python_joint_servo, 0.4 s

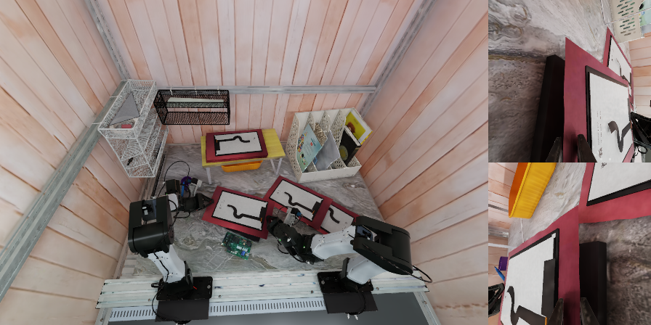R joints 63 93 23 34 35 85, 243 -37 61, 81 34 -48, -22 -58 -78, 14. L joints 11 102 46 -17 57 1, 332 225 62, 32 -79 -52, -16 -58 80, 13. Camera -104 103 896, 62 -4 -78, -4 -100 2
right.servo_j([1.093, 1.615, 0.409, 0.586, 0.608, 1.476])
right.gripper.move(0.014)
left.servo_j([0.200, 1.772, 0.802, -0.294, 1.000, 0.022])
left.gripper.move(0.013)

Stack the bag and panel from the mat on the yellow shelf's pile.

right.servo_j([0.840, 1.429, 0.643, 0.298, 0.190, 1.170])
right.gripper.move(0.012)
left.servo_j([0.224, 1.537, 0.894, -0.414, 0.939, -0.248])
left.gripper.move(0.010)
